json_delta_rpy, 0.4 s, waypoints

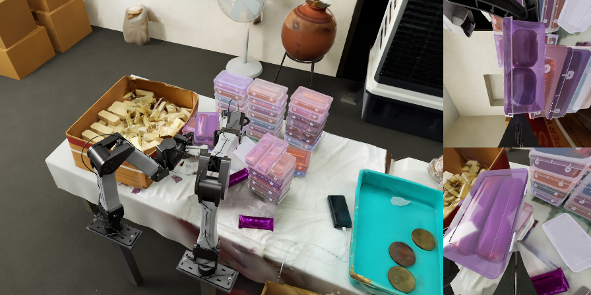R 471 -41 179, 49 54 -68, 58 -79 -22, 3. L 436 74 191, 100 -3 -2, -2 0 -100, 2. Camera -462 -466 1200, 63 28 -72, 41 -91 0

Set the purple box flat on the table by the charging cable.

{"right": {"position": {"x": -0.9, "y": -7.5, "z": 19.8}, "rotation": {"roll": 1.4, "pitch": -1.4, "yaw": -0.7}}, "left": {"position": {"x": -18.7, "y": -2.5, "z": -1.9}, "rotation": {"roll": 0.4, "pitch": 0.3, "yaw": -6.9}, "grip": 0.01}}
